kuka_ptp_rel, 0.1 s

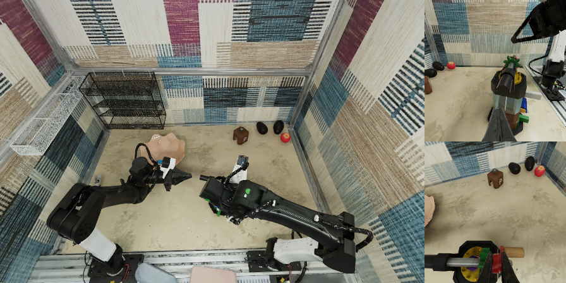R joints 65 68 69 -71 55 73, 223 -162 259, 81 -17 -56, -26 -96 -9, 11. L joints -24 94 37 57 67 1, 274 21 196, 0 -100 0, -100 0 0, 0. Camera -132 -73 893, 64 -1 -77, -3 -100 -1

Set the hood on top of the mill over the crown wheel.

R: PTP_REL {A1 0.00, A2 0.00, A3 -0.14, A4 0.16, A5 0.06, A6 -0.07}
R: GRIP(10.8)
L: PTP_REL {A1 -0.08, A2 -0.14, A3 -0.07, A4 -0.05, A5 -0.11, A6 0.00}
